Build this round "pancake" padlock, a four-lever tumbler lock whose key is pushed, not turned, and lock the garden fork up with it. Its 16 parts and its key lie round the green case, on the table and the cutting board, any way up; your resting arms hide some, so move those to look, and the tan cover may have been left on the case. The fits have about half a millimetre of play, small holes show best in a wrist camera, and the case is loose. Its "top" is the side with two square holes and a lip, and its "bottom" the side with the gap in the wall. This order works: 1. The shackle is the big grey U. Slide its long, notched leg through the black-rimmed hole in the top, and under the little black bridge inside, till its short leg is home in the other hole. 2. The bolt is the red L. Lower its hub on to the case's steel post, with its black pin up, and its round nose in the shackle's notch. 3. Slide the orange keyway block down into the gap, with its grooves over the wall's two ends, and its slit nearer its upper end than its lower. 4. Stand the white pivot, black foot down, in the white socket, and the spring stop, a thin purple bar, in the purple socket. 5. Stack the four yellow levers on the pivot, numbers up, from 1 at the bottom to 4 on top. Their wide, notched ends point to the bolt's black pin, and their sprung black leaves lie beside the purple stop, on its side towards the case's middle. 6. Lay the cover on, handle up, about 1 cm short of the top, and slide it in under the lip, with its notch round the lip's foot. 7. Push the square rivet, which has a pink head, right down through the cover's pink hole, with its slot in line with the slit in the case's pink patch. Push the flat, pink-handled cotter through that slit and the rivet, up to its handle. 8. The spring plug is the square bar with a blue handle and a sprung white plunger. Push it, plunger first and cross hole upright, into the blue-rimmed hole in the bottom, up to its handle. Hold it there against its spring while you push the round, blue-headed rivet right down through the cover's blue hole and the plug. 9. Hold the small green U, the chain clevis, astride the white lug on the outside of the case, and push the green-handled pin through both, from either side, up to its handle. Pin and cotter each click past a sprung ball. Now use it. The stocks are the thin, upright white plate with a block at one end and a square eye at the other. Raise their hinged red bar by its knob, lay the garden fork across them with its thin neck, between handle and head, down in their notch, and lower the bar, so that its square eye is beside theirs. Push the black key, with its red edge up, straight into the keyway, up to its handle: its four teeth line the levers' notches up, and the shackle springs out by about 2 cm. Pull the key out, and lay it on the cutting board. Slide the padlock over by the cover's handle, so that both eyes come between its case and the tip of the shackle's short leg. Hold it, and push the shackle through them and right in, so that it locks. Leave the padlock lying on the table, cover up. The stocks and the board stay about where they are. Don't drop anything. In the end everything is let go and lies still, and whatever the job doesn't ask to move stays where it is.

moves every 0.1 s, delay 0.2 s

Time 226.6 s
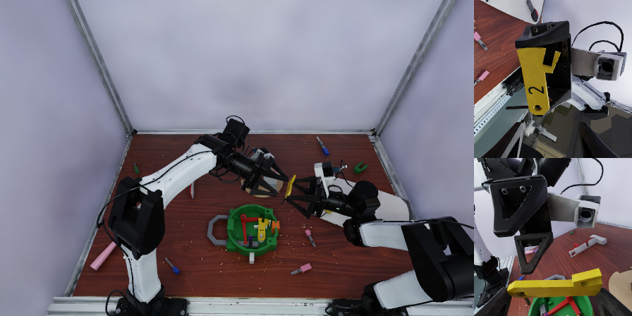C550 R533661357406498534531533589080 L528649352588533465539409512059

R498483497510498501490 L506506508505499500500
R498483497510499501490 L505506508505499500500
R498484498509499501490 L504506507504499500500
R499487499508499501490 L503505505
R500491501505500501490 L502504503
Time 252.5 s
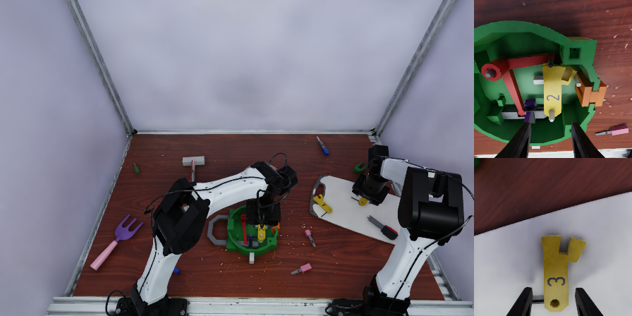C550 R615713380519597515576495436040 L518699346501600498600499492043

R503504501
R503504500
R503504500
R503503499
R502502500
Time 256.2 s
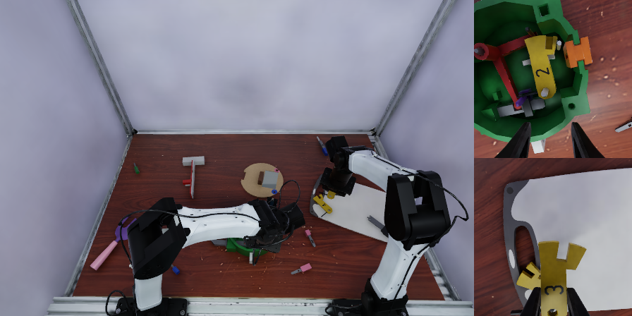C550 R579702381514598517589495455023 L517701332506595532595505468043

R469476497506498500490 L500487499517505494500
R462475495507497500490 L497489494519506494500
R469476497507497500490 L499488497515504494500
R469476495506498500490 L500486500516504493500
R469476494506498500490 L499486500517503492500
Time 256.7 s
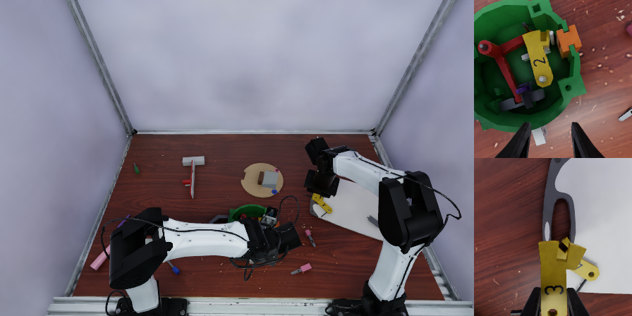C550 R564700378512598519593496463023 L516699327513589544592506460043

R463476491506497500490 L494487495519504492500
R470479493506497500490 L498486497515504493500
R471480490506498501490 L498485499515503491500
R471480489506498501490 L497485499517502490500
R465480485506497501490 L491487495518503490500
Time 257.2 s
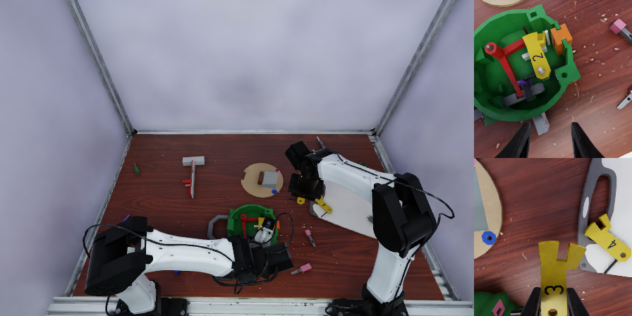C550 R552699374510597520595496470023 L514698324521581555589506456043

R471480489505497501490 L496486497515502492500
R472480488505498501490 L495484499515501490500
R471481486506498501490 L493484499516501489500
R466483481505497501490 L487487494517503488500
R473484484505497501490 L492487498514501490500
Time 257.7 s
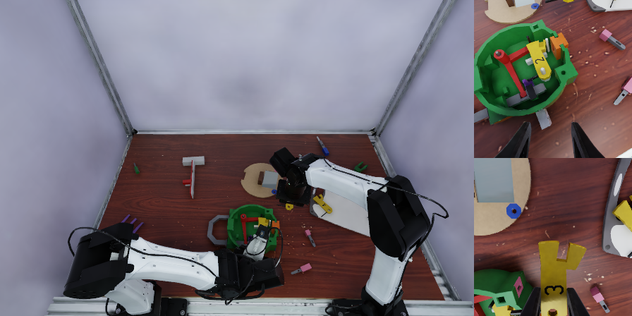C550 R541698368509597521597496476023 L510697321530571564587507452043

R475485484504497501490 L493485500514500488500
R475486482504498500490 L491485499515500487500
R469487477504496500490 L485488496516501487500
R474487482504497500490 L490487499513500489500
R478492483504498500490 L493486502510498489500
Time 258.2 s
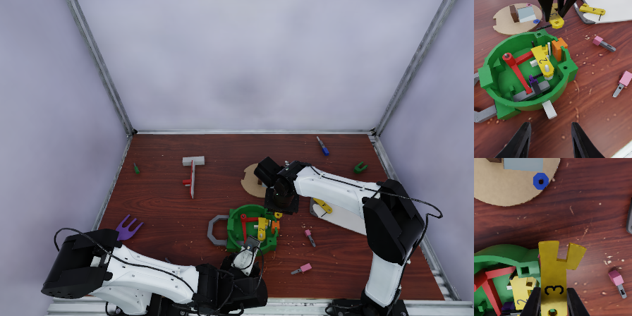C550 R528697359507597522599496485023 L505696317540558571585506447043

R483496485503499499490 L495487503509498490500
R483498484503499499490 L492490501508499491500
R482500482503498499490 L492491501508499492500
R486500486503499498490 L494491502507498493500
R492503492503500498490 L496491503505498494500
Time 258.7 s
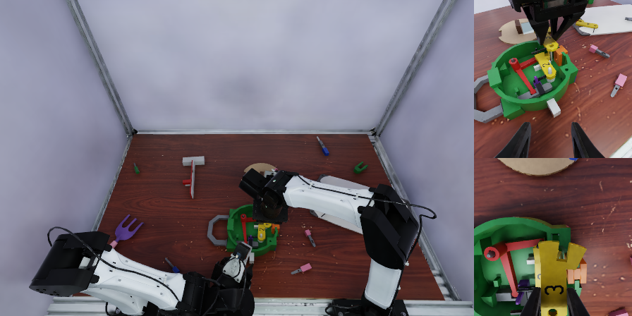C550 R520697351505597522600497491023 L503694316545549574584503446043

R496505497503501498490 L497492503504498495500
R498506499503502499490 L497493503503498496500
R499507499503501499490 L497495503503498497500
R498508497 L497495503503498497500
R497509497 L497496502503499497500
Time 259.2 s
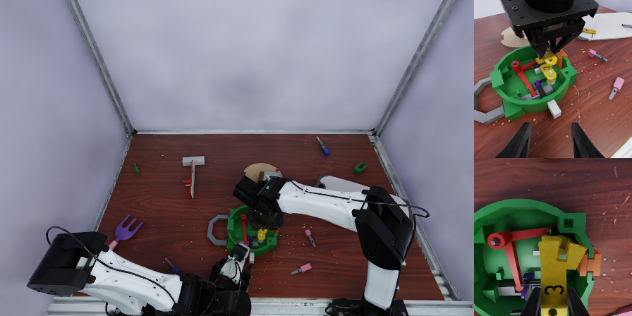C550 R518699349506597522600496492023 L502693316546547576585502447043

R497508497 L498497501502499498500
R498505498503501499490 L500498501
R499502499503501499490
R499500500503501499490
R500500499503501499490
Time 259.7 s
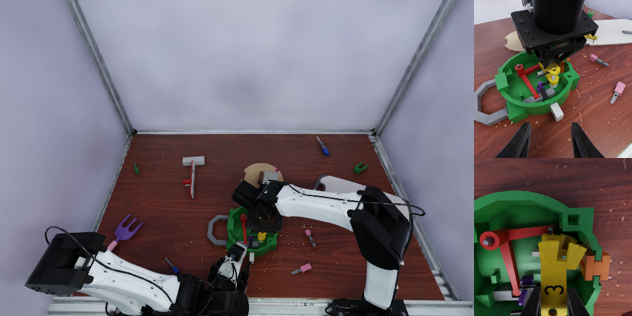C550 R517702348506597522600496493023 L502692317546543577586501448043

R500500499502501498490
R500500499502501498490
hold
hold
R501498501
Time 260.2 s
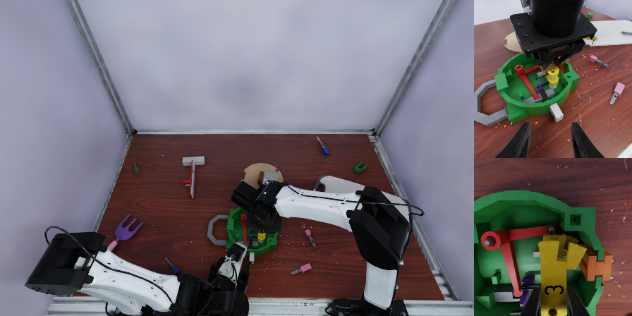C550 R517702348506597523600495492023 L502692317546543577586501448043

hold
hold
hold
hold
R500500500498499500490
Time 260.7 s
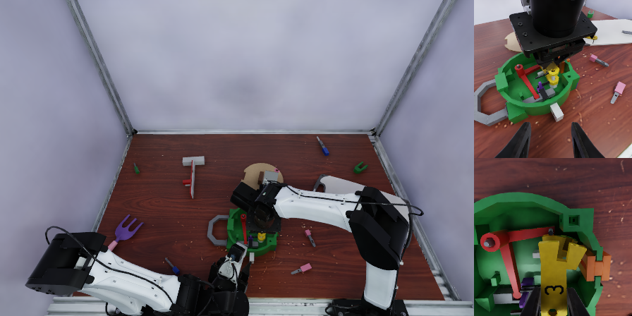C550 R517702348507597524600495492023 L502692317546544577586502448043

R500502499496499500490
R500504499496499499490
R499506499496499500490
R498504499497499500490
R497502500
R497501500
R497500500
R497499501
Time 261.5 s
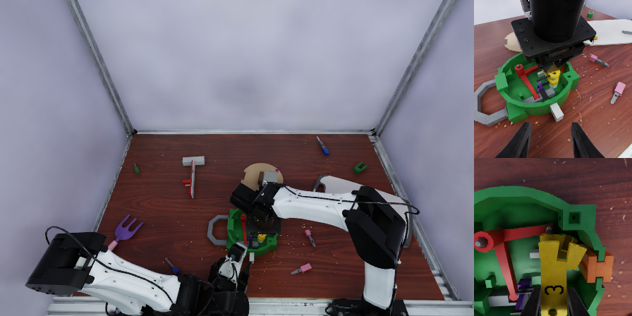C550 R517704348509597522599493492023 L502692317546543577586502448043

R498499501
R498499500
hold
hold
hold
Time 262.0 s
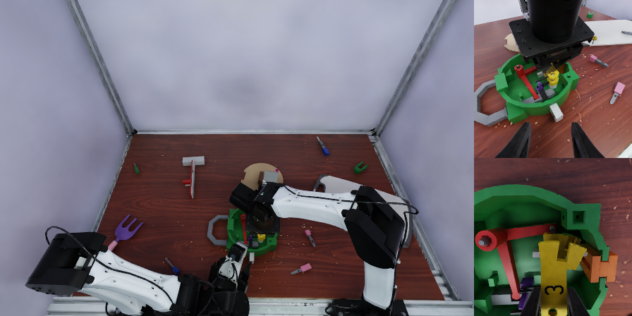C550 R516704348508597521600494493023 L502692317546543577586501448043

hold
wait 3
R501500502501501501490
R502500504502502501490
R502500504
R502500503
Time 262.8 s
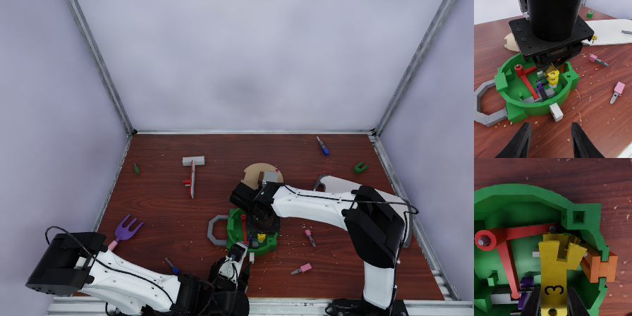C550 R517704348508598521600494493023 L502692317546544577585502448043

R501500502
hold
hold
R500500501502500501490
R500500500
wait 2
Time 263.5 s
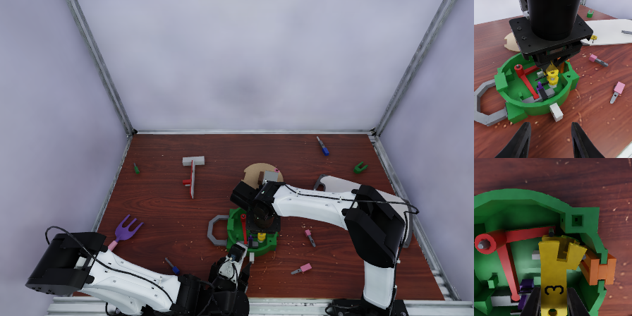C550 R517704349507597521600495492023 L502692317546544577585502448043

R501498499
R502498499
R501498499
R501497500
R500496500
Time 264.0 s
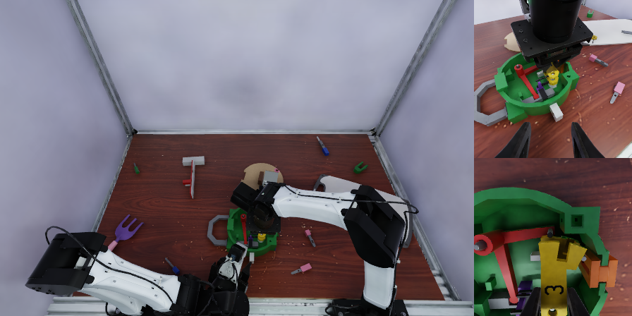C550 R517705348508597521599494492023 L502692317546544577585502448043

R500497500
R499497500
hold
hold
hold
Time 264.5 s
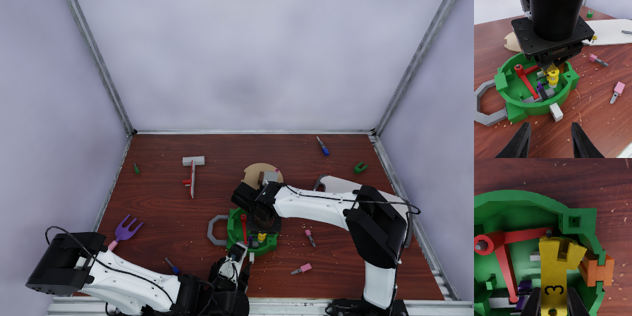C550 R517704349507597522600494492023 L502692317546544577585502448043

R500502500
R499503500501500501490
R499505499
R498505499
R498503500
R498502499
R499502499
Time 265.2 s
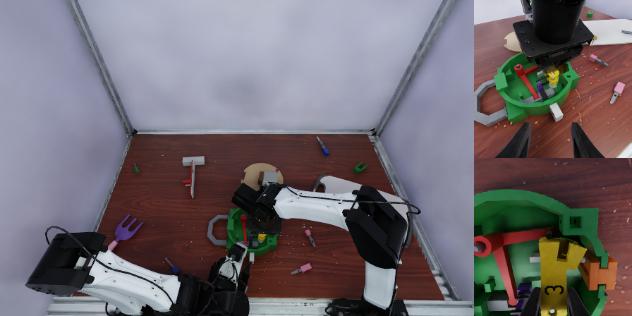C550 R517705349507597523600495492023 L502692317546544577585502448043

R499502498
R499502498
R500502499
hold
hold
hold
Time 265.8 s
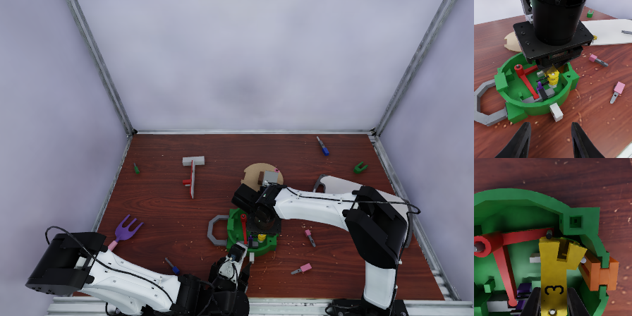C550 R517706349506597523600496492023 L502692317546544577585502448043

R499503500
R499506500
R500509500
R500511500500499499490
R500509500
R499507500
R500506500
R500506500
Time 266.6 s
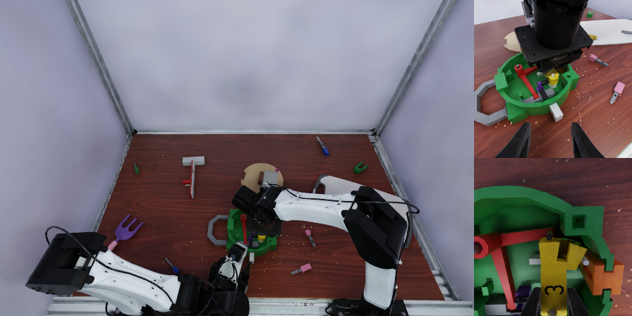C550 R517707349506597524600496492023 L502692317546544577585502448043

R501506500
R501506500
R501506500
R501506500
R501504500
R501502500
hold
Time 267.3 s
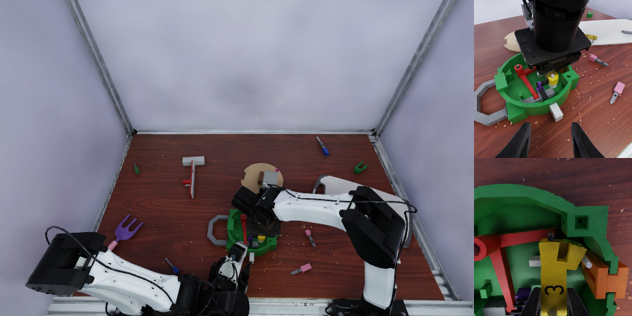C550 R517708349506597524600495492023 L502692317546544577585502448043

hold
R500501500500500500519
R500501500500500500519
R500501500500500500517
hold
hold
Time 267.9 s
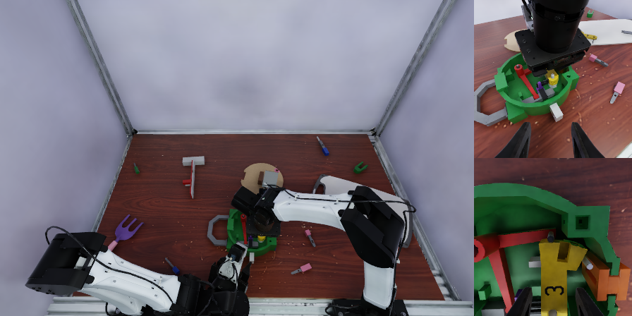C550 R517708349507597524600495492041 L502692317546544577585502448043

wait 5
R500492498
R500486496
R500473493
R499460491
R507458504500496500500
R517462518499493500500
R524473523498491498500
